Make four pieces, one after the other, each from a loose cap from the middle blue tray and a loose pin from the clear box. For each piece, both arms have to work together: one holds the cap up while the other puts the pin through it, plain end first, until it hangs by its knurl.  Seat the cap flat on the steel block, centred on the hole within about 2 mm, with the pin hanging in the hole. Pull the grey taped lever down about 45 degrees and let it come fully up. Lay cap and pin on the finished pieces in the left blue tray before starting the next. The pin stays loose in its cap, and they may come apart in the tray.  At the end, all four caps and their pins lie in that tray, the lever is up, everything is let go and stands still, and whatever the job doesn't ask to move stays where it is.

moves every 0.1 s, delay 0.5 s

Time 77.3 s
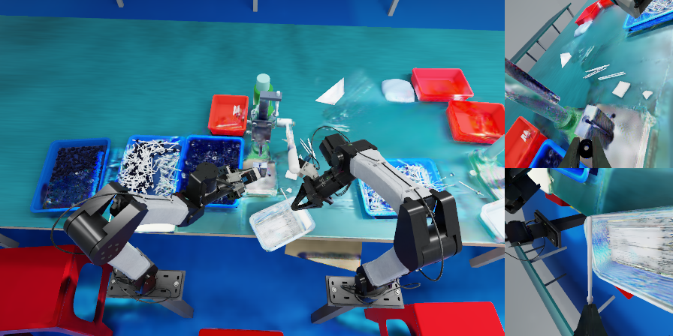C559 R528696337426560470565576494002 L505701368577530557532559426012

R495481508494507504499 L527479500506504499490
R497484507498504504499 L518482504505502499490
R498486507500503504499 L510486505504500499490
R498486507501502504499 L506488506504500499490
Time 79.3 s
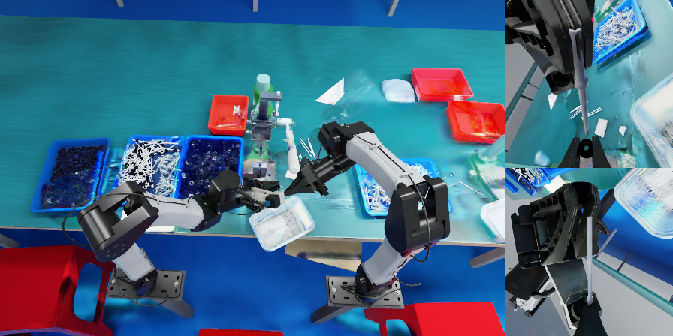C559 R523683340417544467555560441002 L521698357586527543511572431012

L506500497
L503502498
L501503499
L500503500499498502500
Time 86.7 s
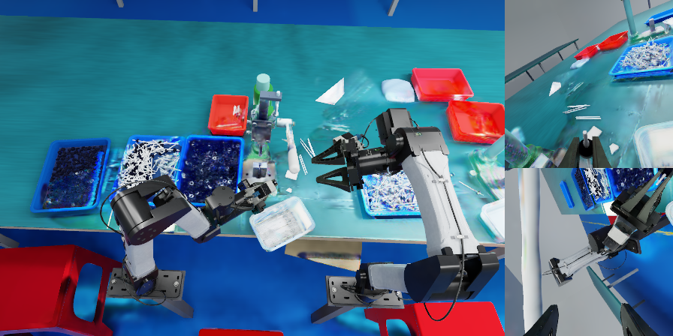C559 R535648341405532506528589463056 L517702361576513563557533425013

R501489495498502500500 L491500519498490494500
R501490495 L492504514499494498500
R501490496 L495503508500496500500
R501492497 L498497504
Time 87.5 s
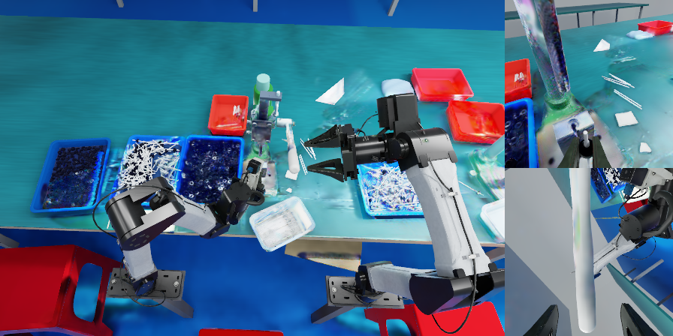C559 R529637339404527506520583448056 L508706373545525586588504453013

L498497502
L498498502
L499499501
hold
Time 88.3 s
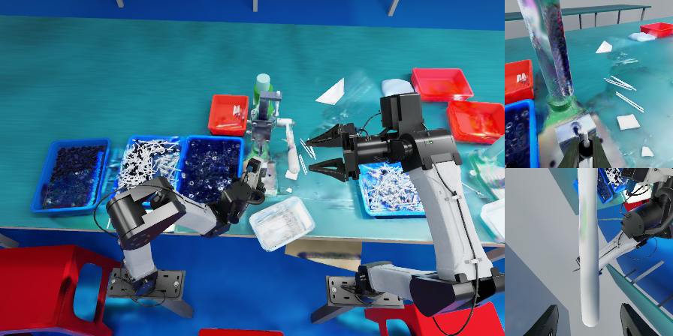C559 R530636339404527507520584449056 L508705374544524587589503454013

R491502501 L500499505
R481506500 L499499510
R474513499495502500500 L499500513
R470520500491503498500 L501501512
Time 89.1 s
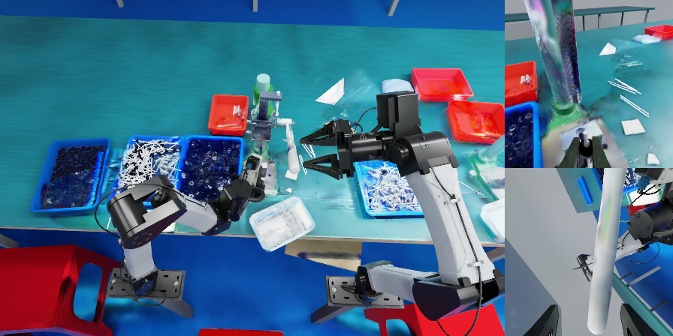C559 R524634339403524507520589460056 L507704378541523588590503457012

R495516507493504497500 L501507503
R498514506494503498500 L501506500
R498513505495502498500 L501504499
R498513504495502498500 L501502499
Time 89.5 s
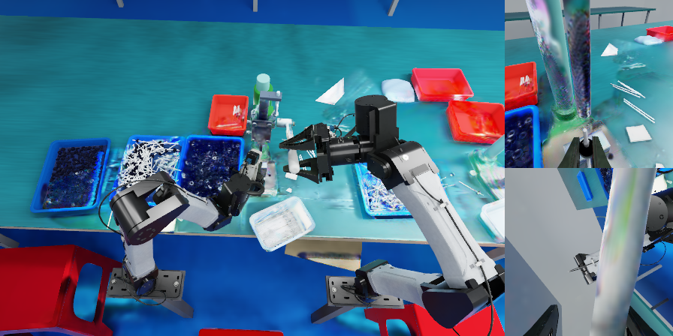C559 R515637338403525506520587456056 L508706381543523587590502455012

R498512504496502498500 L501502498
R498509503497501499500 L501502498
R499505502 L502502498
R499504501 L501502498
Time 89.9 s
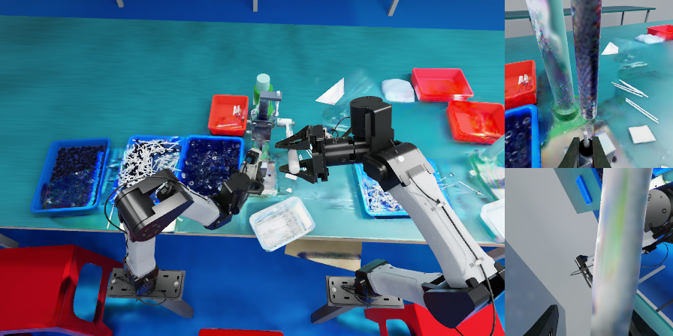C559 R514637339404526507519586453056 L507707382542523587590501456012

R499502501 L501502498
L501502499
L500502499
L499502499
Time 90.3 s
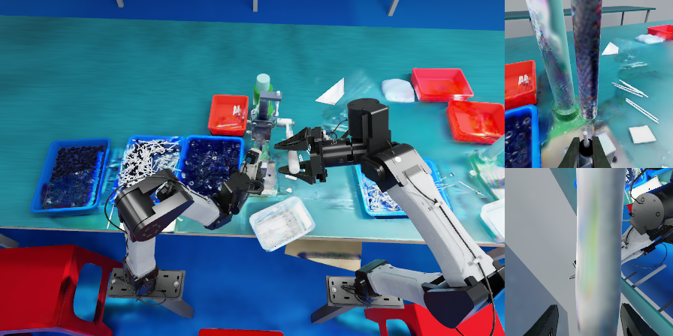C559 R514640340404527508520584450056 L507707382543523587590502456012

L499502499
L499502500
L499502500
L499502499
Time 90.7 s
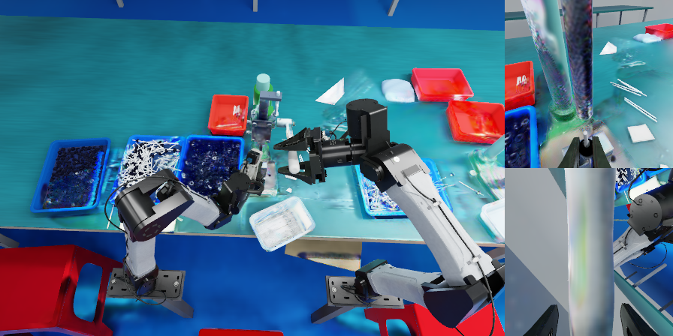C559 R514640340404527508520584449056 L508707382544523587589502454012

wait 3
L499502500
L499502500
R500500500500500500462 L499504499
R500500500500500500462 L499505500
R500500500500500500482 L498506500
L498506500
L498504499
L499502499
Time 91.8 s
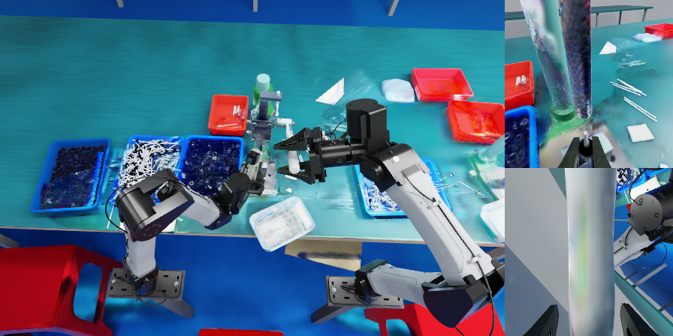C559 R514640340404527508520584450036 L508707382544523587589502454012

R500501499 L499502499500500501539
L499502499500500501539
R500513495508500499500 L499503499500500501524
R500525491515500499500
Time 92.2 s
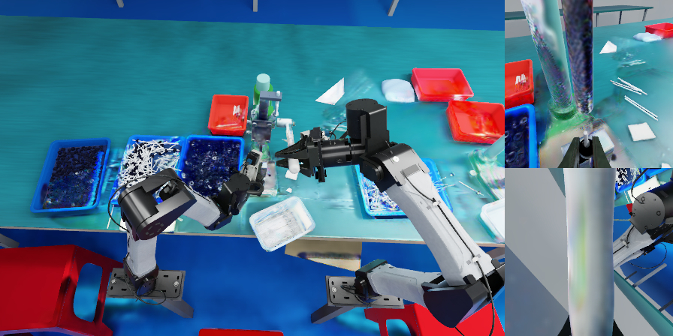C559 R514641340404527507520584449019 L508708382544523587589502454012

R501546486525501498500
R502561485534501497500
R503572491539502495500
R504576497541502494500
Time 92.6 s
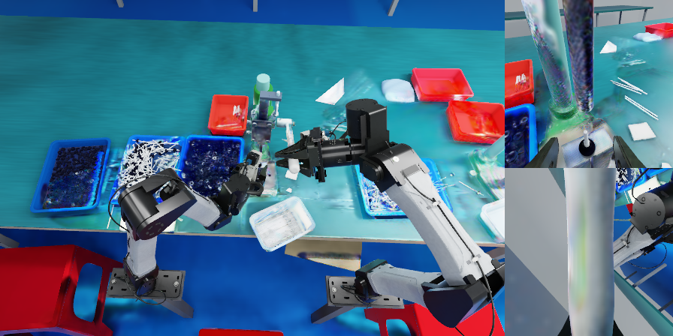C559 R513641340404526508519586452018 L508709382544523587589503454050

R504572504539502494500
R505569508536503493500
R505551508525502493500
R505538506516502493500
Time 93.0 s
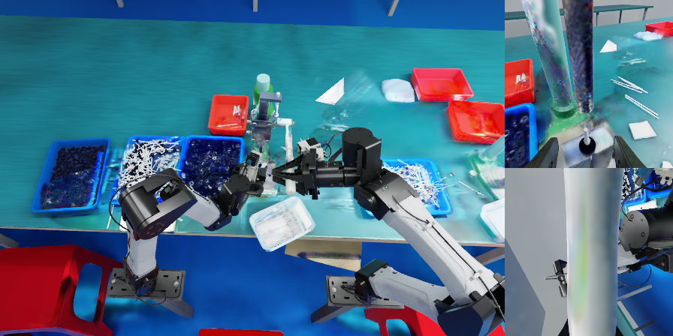C559 R512657335404522516519597483018 L507709382544523587589503454050

R503523504508501495500
R503517502503501496500
R503512501501501496500
R503511501500501497500
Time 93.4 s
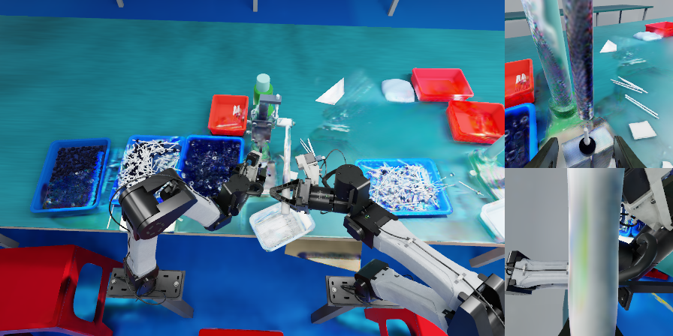C559 R513676337405517525522595522018 L507709382544523587589503454050

R503510501500501497500
R503510501500501497500
R503509500
R502508500
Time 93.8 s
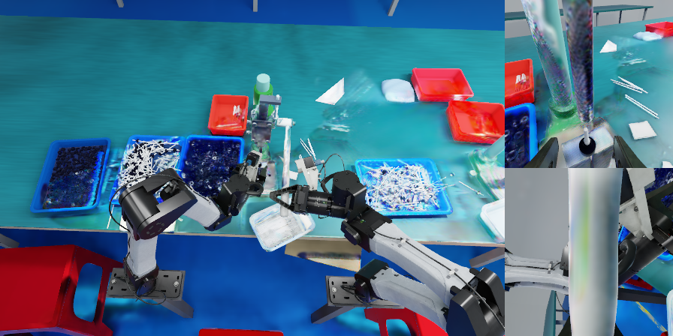C559 R513679338405517527525593528018 L507709382544523587589503454050

R501505500
R501504500
R501503500
R501503500
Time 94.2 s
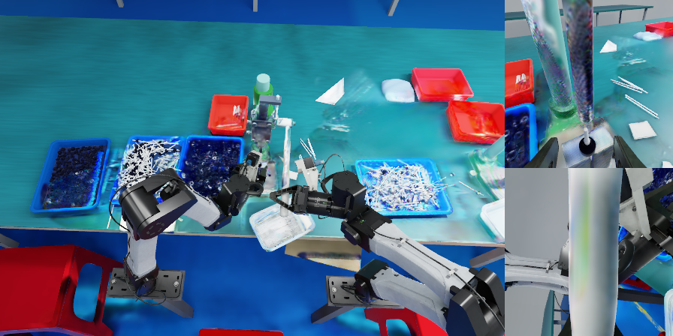C559 R513680338405518527526592529018 L507709382544523587589503454050

R501503499
R500502499
hold
hold
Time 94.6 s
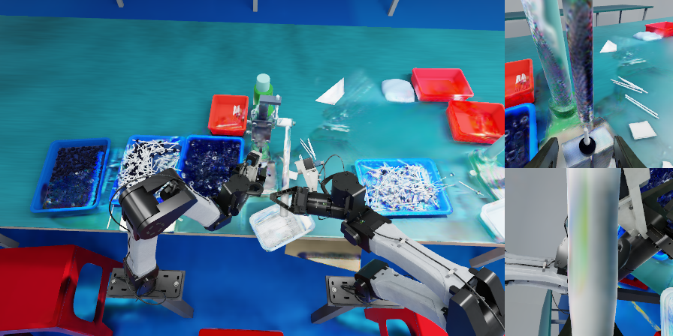C559 R513681338405519527526592530018 L507709382544523587589503454050

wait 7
R501493498494501500500
R501484496489501501500
R500462493478500502500 L500500501500500500470
R499443491468500504500 L500500501500500500470
R498427496461501506500 L501501500499500500485
R498418503457502507500 L502503499
R499417512457503507500 L502502499
R499422519458504507500 L502502499
R499439521468504506540 L502502499499501500480
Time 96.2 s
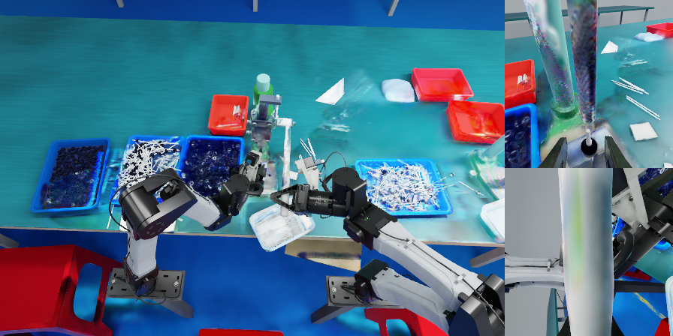C559 R513674335406526522529595513019 L507708382543522588590503456021

R499455520476504504540 L502501500499501500480
R503470511487502504520 L501502500499500500488
R508471504497500505500 L500500501500500500488
R523467500502499506500 L501500500500500500488
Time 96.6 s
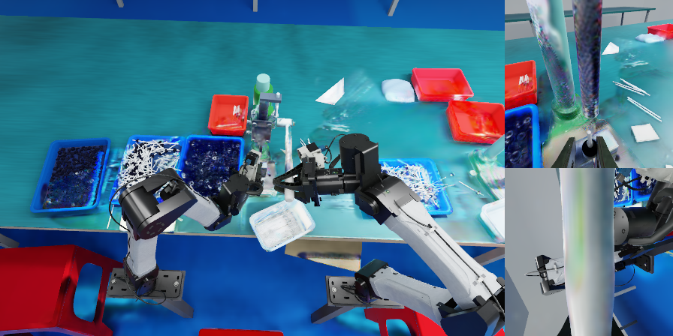C559 R514650334405529509525592469019 L507708382543522588590503456020

R534463499505498506500
R540465498509497507500 L502497500
R539468498513495507500 L502495499
R528482500523491503500 L502493498
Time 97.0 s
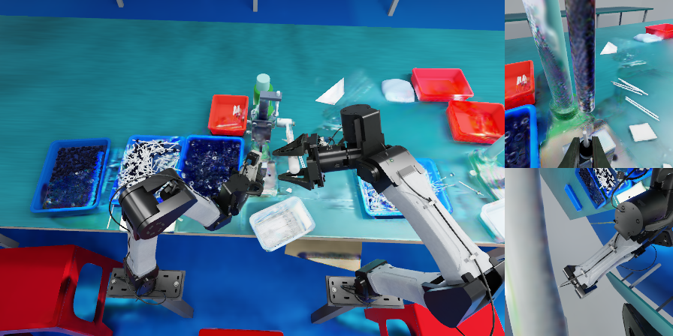C559 R515646340406532507523580445060 L507708382544522587589503455012

R517490504537488501500 L502492498
R510505505552482495500 L502491498
R508517505561480488500 L502491497
R508530507565476482500 L501492495
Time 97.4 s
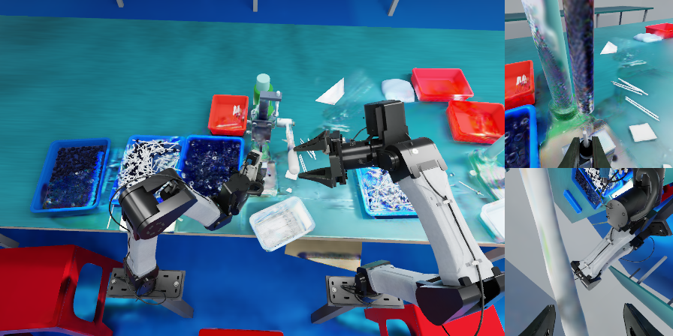C559 R529644338407535507521571433061 L508708382543523587589503455012

R510537507566474477500 L501493494
R512536506566470475460 L501492489
R514535506565467473460 L500490485
R514529507557469475473 L497487478
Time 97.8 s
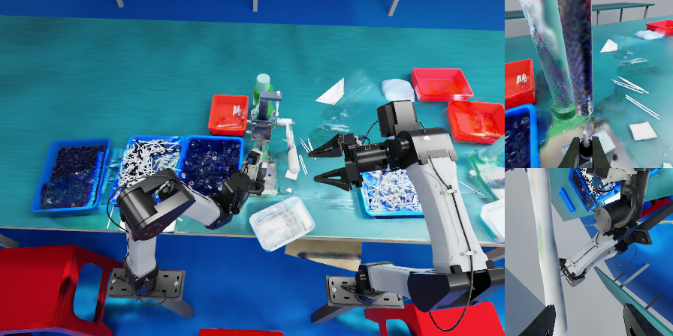C559 R534648338408540506534586461061 L508708382543525587589504455012

R513523508550471478490 L496483473
R509510508537478485495 L484479474502499497490
R504500508526485491500 L473473478504497496490
R500499508520484494500 L455472487502496496490
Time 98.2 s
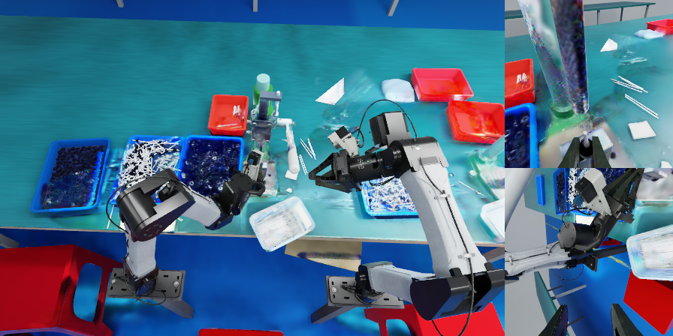C559 R538664339420559510560577520021 L508708380543525587589504455012

R498502508518482494500 L443477494500495497490
R498514510520471489500 L431482506491493498490
R498527511521462484500 L427487515483492500490
R500536512524454480500 L427488521475491499490
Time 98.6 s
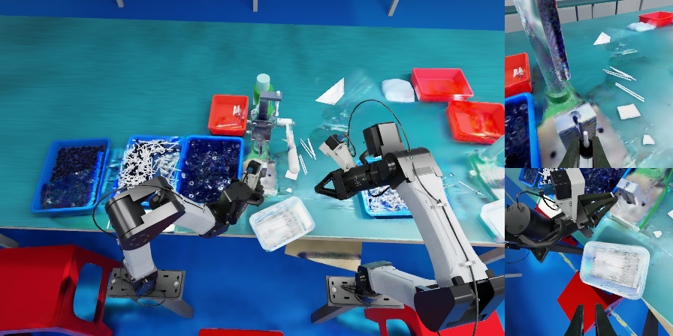C559 R543673339432572514565551556012 L505707371545528585588505452012

R501539513526450479500 L433485528470491498490
R502540514527447478500 L440476535470490496490
R502541517528446478500 L441476539471491497490
R497541518526449479500 L439485540470493500490
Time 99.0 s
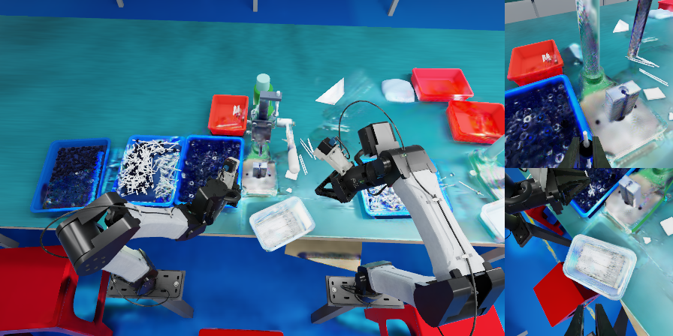C559 R543680340438578507555537575012 L480708372533545583591507460012

R493540517524452480500 L435490540469494503490
R479537514519461484500 L437495540474496504490
R468535511515469487500 L439499540480497506490
R460531508511477492500 L450510531490500505490
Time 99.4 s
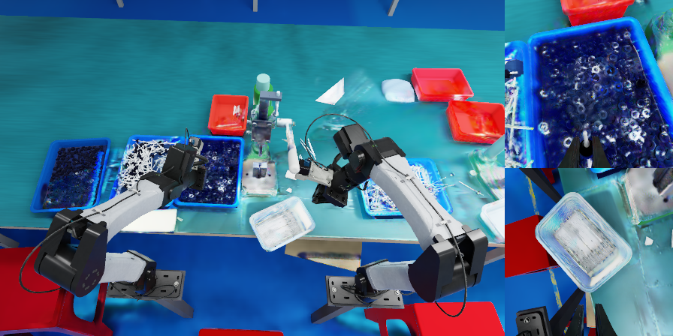C559 R544695341459591495516512598012 L453710379514583555597499478012

R458527507509484495500 L458518524497501504490
R466517507507490498500 L470519514501503504490
R474509507505494499500 L478516513504503504490
R482500509505498502500 L486509512506503504490
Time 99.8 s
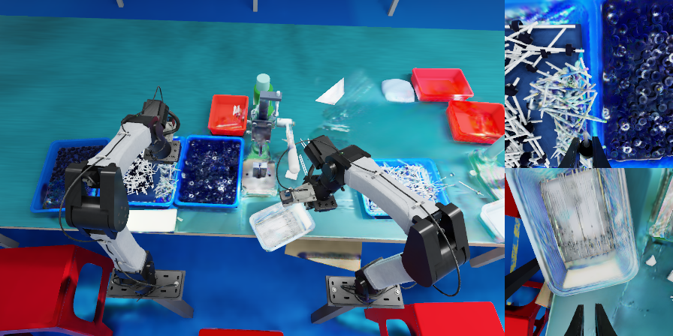C559 R539710343481598497471497596012 L432712387505599513600497491012

R484495511505500504500 L490509506503502503490
R484492512504500505500 L491507503502501503490
R485492511504500505500 L491505503502501503490
R485492511504500505500 L491503503502501503490
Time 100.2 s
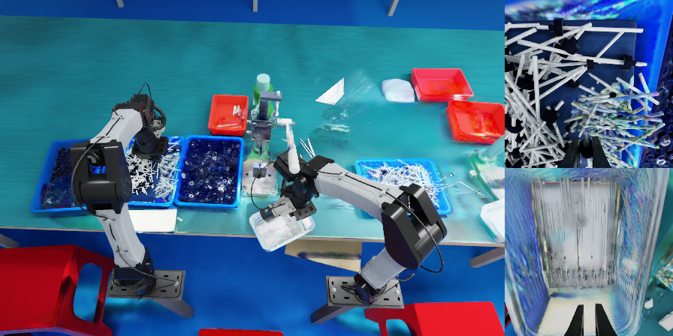C559 R530720342490599498456498590012 L423719392504600508600497492012

R485492510504500505500 L491503504502501503490
R486492509503500505500 L491503504502501503490
R489493507502500504500 L491503504502501503490
R493495504 L492502502
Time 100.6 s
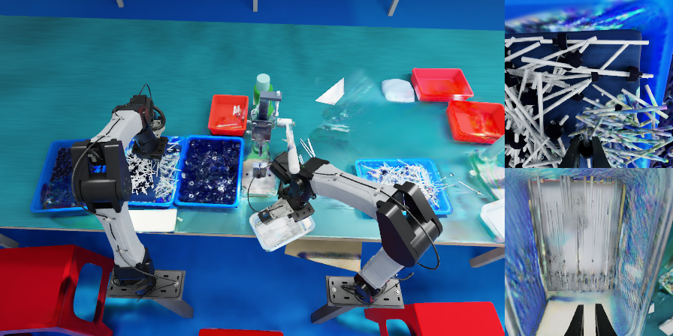C559 R530721342491600499456497590012 L423721393503600509600497491012

R496498501 L495502501
R497499500 L497501501
R498500500
R498500499
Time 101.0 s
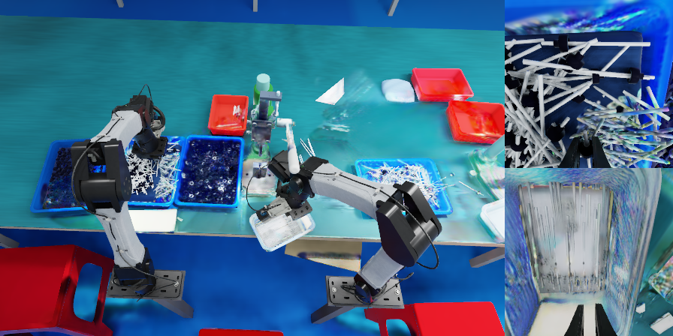C559 R527719345488599502456493589012 L422721393503599510599498490012

hold
hold
hold
hold
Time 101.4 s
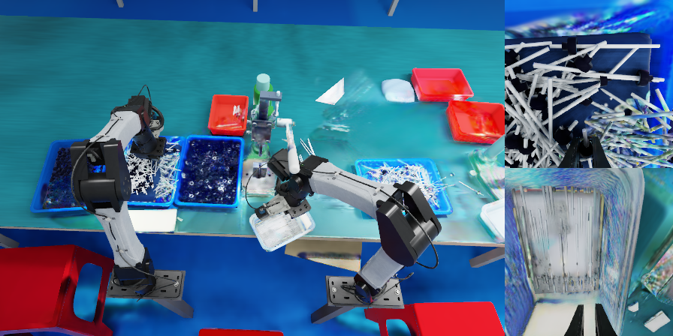C559 R527719345487599502456493589012 L421721394502599510599499489012

L501500500500499500518
L501500500500499500518
L500500500500499500513
hold
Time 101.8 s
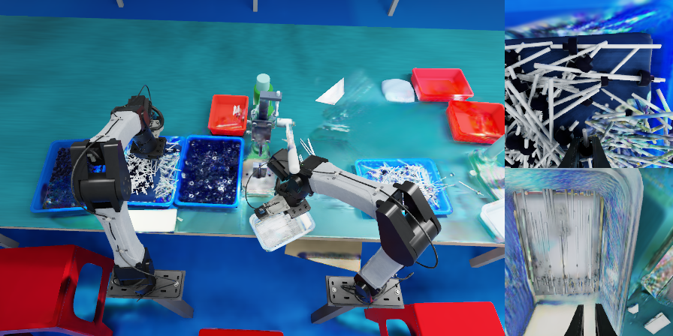C559 R526719345487599501456493589012 L421721394502599511599500489012

hold
hold
L501496500
L501491500
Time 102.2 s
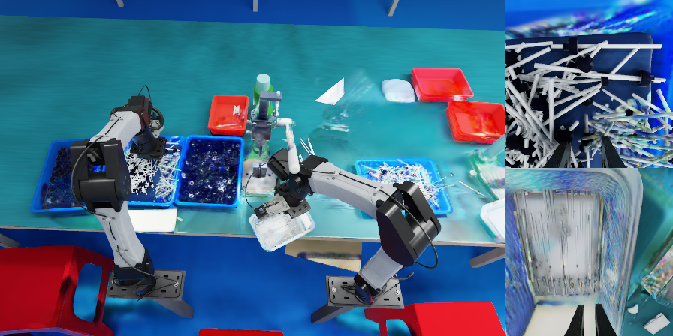C559 R526719345487599501456493589012 L421721394502599511599500489029

R499504501 L507481500502503498500
R498508501 L512470501505507496500
R498517500 L532467505514518491500
R499525498 L551464508522528485500
R503528495498500497500 L570471503527538479500
R507528492496500496500 L584482497526546476500
R509520492497501496500 L590488493526550475500
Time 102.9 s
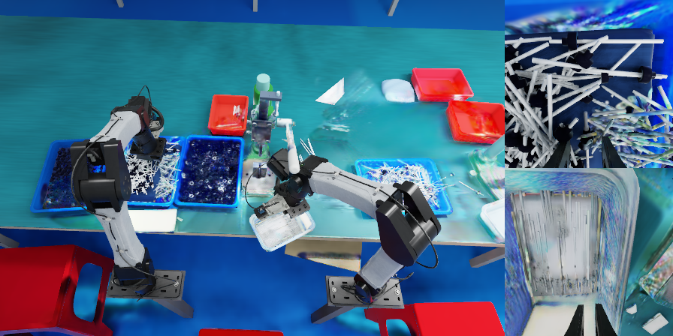C559 R525719346486599503456491589012 L421721392502600508599499489029

R509514493497501497500 L592488491527552474500
R508510493498500497500 L592484489528553473500
R508509493498500497500 L592482488529553473500
R508509493498500497500 L588485487527551473500
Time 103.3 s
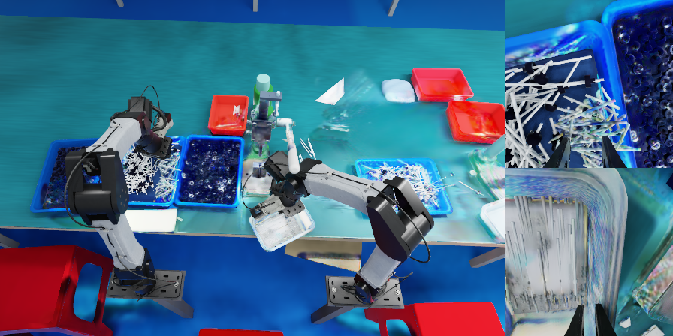C559 R523725348484599504456489589012 L435716394523593528591490461029

R509509493498500497500 L583495483524548475500
R507507495498500497500 L565506482517538480500
R504504497 L550511483512529485500
R503502499 L533512487507518490500
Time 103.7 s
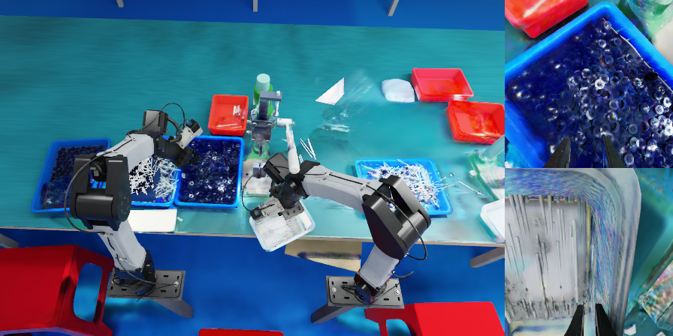C559 R523726347484599504456490589012 L461716394559574532558488420029

R502501499 L523512490504512493500
R502500499 L516505491502508495500
L512499491501506496500
L511495492501505496500
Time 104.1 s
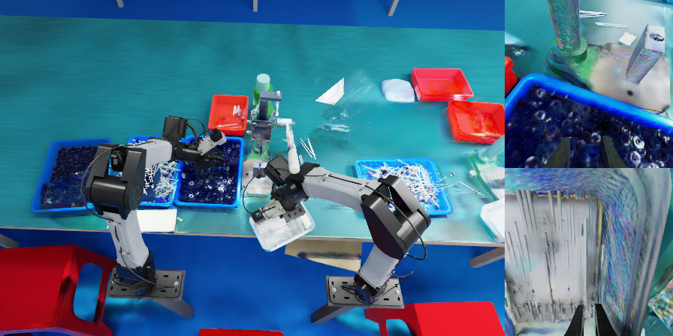C559 R524728346486599502456492589012 L481720392581555517522497403029

L510494493501505496500
L510494493501505496500
L510494493501505497500
L508495494501504497500
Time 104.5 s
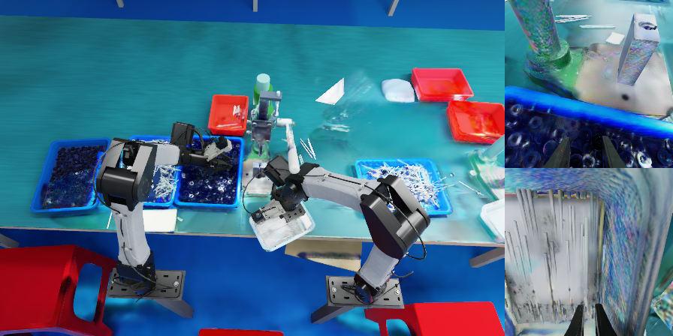C559 R524728346486599502456492589012 L484725391584552514517499401029

L505496496501503498500
L502497498
L501498500
hold
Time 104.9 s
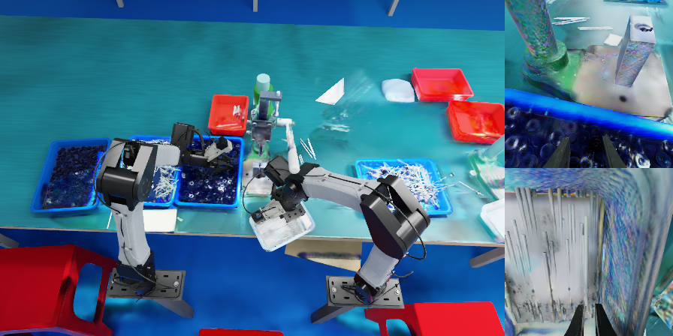C559 R524728346487599502456492589012 L485724390585551512515499401029

hold
hold
R500501500 L499500500
L498501500
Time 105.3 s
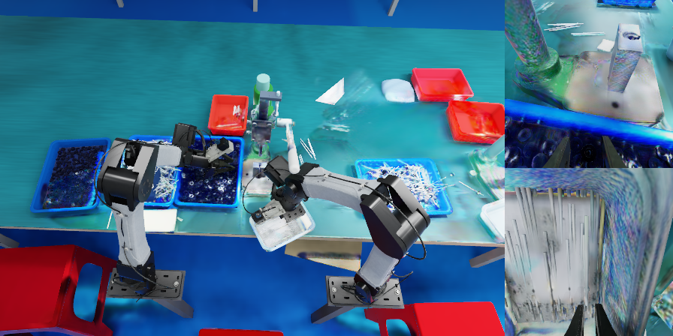C559 R524728346487599502456492589012 L486723389587549510512499401029

R501504499 L497503500
R501507499 L495506500
R500509499 L495510499
R498510501 L495513499
R498508501 L496514499
R499506501 L497513500
R498503502 L497509500
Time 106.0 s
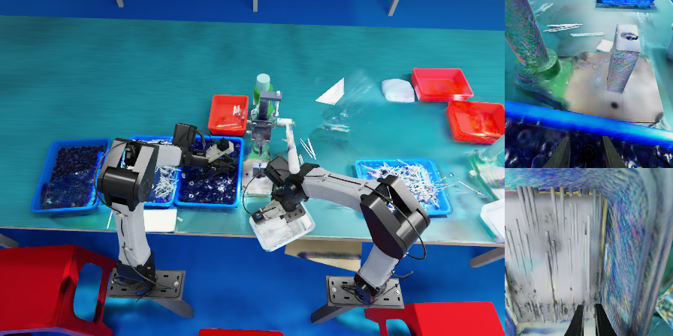C559 R525729345488599501456493589012 L486723389587549510512500401029

R498503502 L497506500
R498503502 L496505500
R498503502 L496504501
R499503501 L497505500
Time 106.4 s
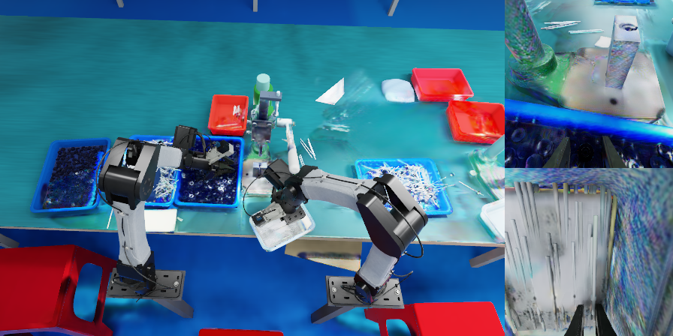C559 R525731345488599501456494589012 L486726388587549510511501401029

R499503501 L497505501
R499503501 L497504501
R499503500 L497502501
R500503500 L497502501
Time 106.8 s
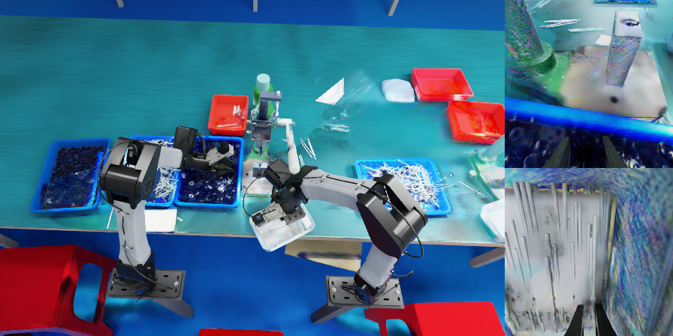C559 R525731345488599501456493589012 L486726388587549510511501401029

R500503500 L497502501
R500503500 L497502501
R500503500 L497502501
R500503500 L498502501
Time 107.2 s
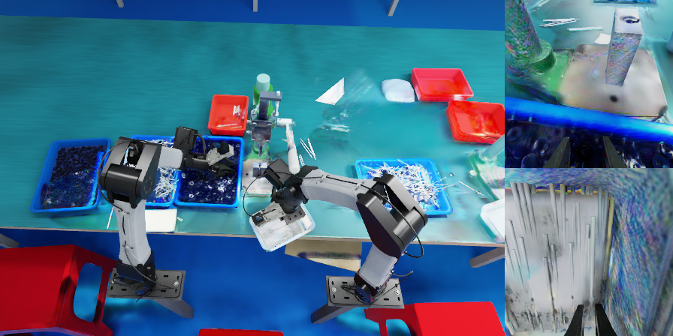C559 R525731345487599502456493589012 L486727388587549509511500401029

R500503500 L498502500
R500503500 L499502500
R501503499 L499502500
R501503499 L499502500
R501503499 L499502500
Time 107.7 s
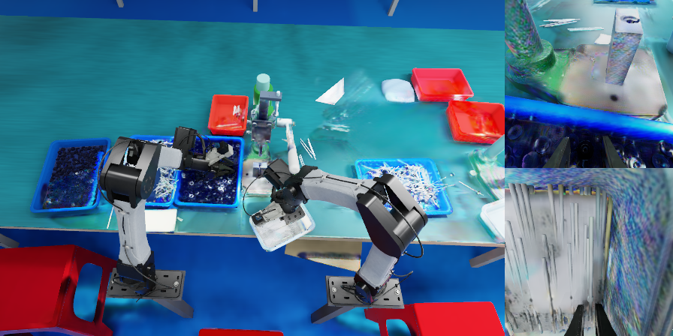C559 R524731346487599502456492589012 L486727388587548510511500401029

R501503499 L499502500
R501503499 L499502500
R501503499
R501503499
R501503499
R501503499499500499488 L499502500500499501470
R501503499499500499488 L499502500500499501471
R501502499 L500501499499500501488
R501502499 L500501498499500501488
R501502499 L501501499499500501488
R501502499
R501502499
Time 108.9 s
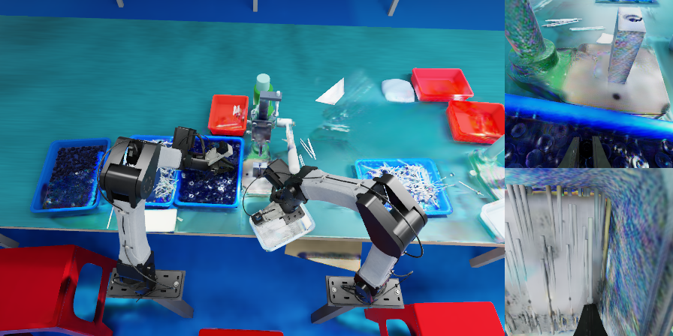C559 R524731346487599502456492589002 L486727389587548511511501401012

R502498499 L501499499
R503493499 L501498499
R505477499499501500499 L501490499
R506461499499502501499 L502482499
R506449503498510508499 L507464495506500500490
R501440510499518517499 L512447493512501499490
R503447511495530525499 L520434485520502498490
R505457507489538530499 L530428479525503497490
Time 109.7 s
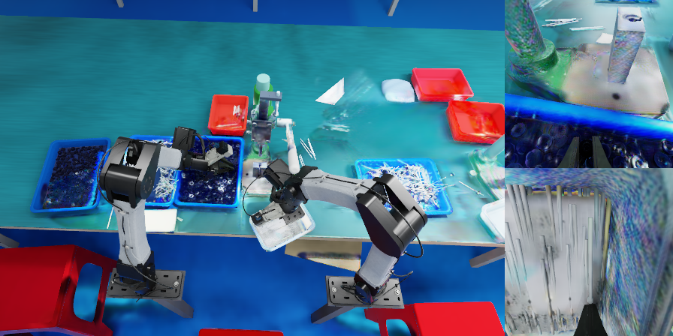C559 R527731343491600498456498590002 L485727388586550510512498401012

R509466499484543532499 L533445478524504498490
R510471495481545534499 L531463481520503500490
R505469492477545533499 L528479485518503501490
R501466492474545531499 L528484487518503501490
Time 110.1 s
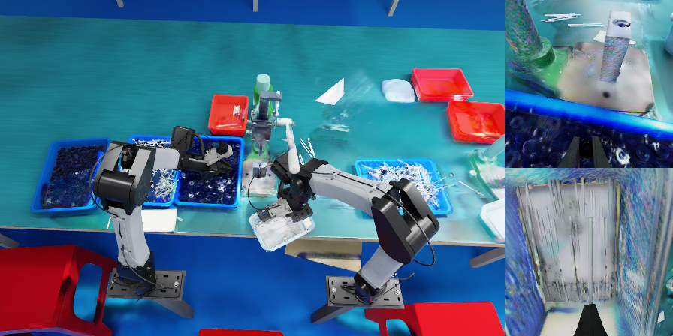C559 R530720344482598497470498595002 L485719385584553514514505401012

R491463491466543525499 L528482488519503500490
R485460490459541521499 L527480487520503499490
R481457491452538516499 L526477485521502498490
R477452498449538512499 L525476484521502497490
